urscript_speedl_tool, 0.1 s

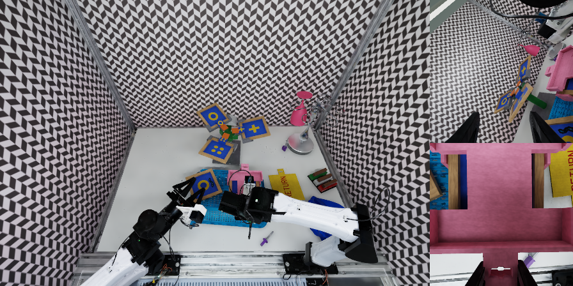R 114 728 266, 6 91 40, 100 -4 -5, 32. L -68 613 304, 66 -17 73, 47 86 -22, 57. Camera 905, -1 78 63, 100 1 0

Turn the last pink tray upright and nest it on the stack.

speedl(in_tool([-0.009, -0.001, 0.013, 0.00, 0.00, 0.00]), a=5) # right
rq_move(255) # right
speedl(in_tool([0.000, 0.000, 0.000, 0.00, 0.00, 0.00]), a=5) # left
rq_move(98) # left
